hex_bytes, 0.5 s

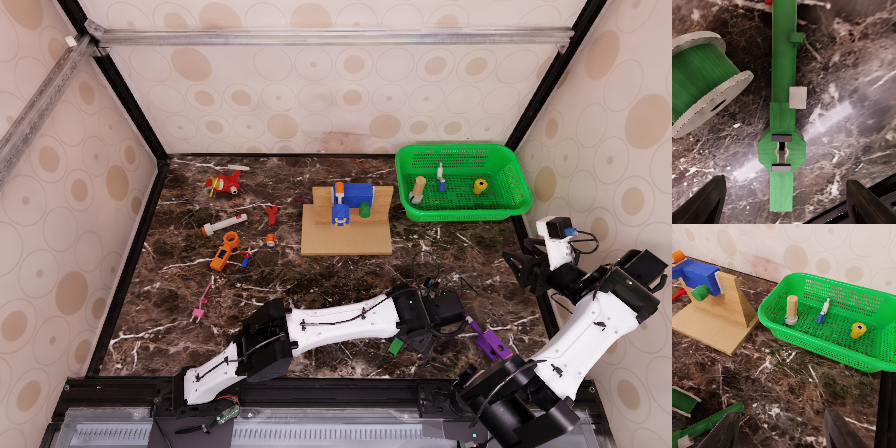R 380 646 342, -39 45 80, 90 1 44, 53. L 168 836 233, 17 97 19, 82 -3 -57, 77. Camera 912, 0 85 53, 100 0 0

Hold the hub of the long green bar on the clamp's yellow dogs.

7FF7FD8058008008006757FF8078047FE7FF7F627F
